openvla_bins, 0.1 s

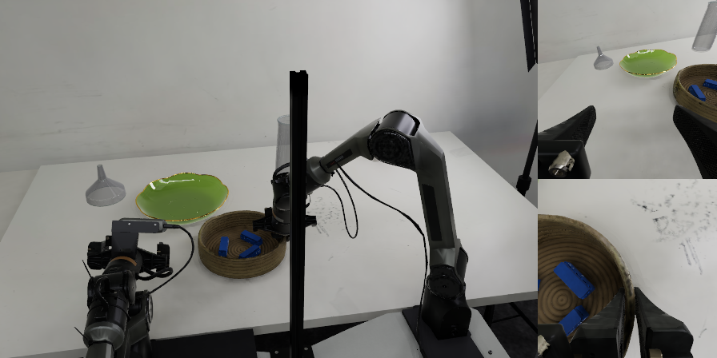R 35 137 1191, -1 51 86, 100 -7 6, 11. L -275 139 1013, -11 -18 98, 99 5 12, 100. Camera 747, -2 -87 -50

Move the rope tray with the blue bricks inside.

128 128 128 128 128 128 0 128 128 128 128 128 128 255
